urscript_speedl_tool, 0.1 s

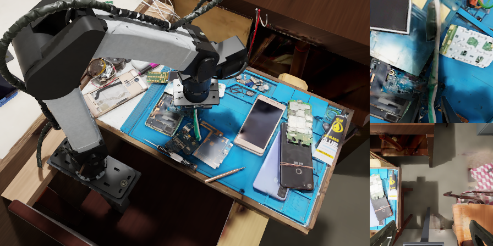R 495 401 178, 24 87 43, 88 0 -48, 93. L 23 676 406, 0 98 18, 100 0 4, 29. Camera 709, 0 88 47, 100 0 0

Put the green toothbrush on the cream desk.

speedl(in_tool([0.000, 0.000, 0.000, 0.00, 0.00, 0.00]), a=5) # right
rq_move(0) # right
speedl(in_tool([-0.001, 0.001, 0.004, 0.00, 0.00, 0.00]), a=5) # left
rq_move(173) # left
